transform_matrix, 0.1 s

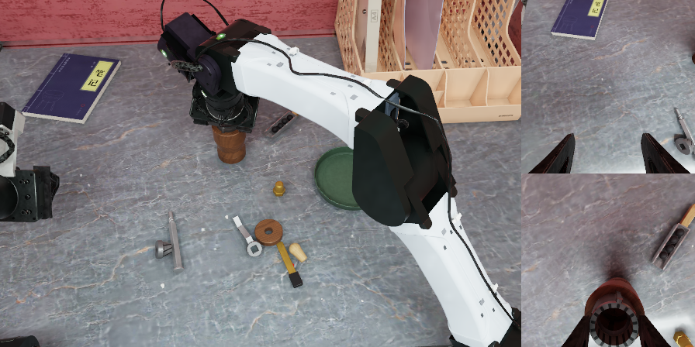R 417 33 105, 43 -1 -90, -20 -97 -9, 42. L 256 309 164, 68 -6 -73, -8 -100 1, 61. Camera -117 4 714, 56 -3 -83, -5 -100 0
right matrix: 0.877 -0.205 0.434 0.417 -0.224 -0.975 -0.007 0.033 0.425 -0.091 -0.901 0.105; gripper: 0.042
left matrix: 0.725 -0.078 0.684 0.256 -0.053 -0.997 -0.057 0.309 0.687 0.005 -0.727 0.164; gripper: 0.061

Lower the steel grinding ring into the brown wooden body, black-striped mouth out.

right matrix: 0.902 -0.208 0.378 0.412 -0.198 -0.978 -0.066 0.031 0.384 -0.015 -0.923 0.099; gripper: 0.000
left matrix: 0.725 -0.078 0.685 0.256 -0.053 -0.997 -0.058 0.309 0.687 0.006 -0.727 0.164; gripper: 0.060
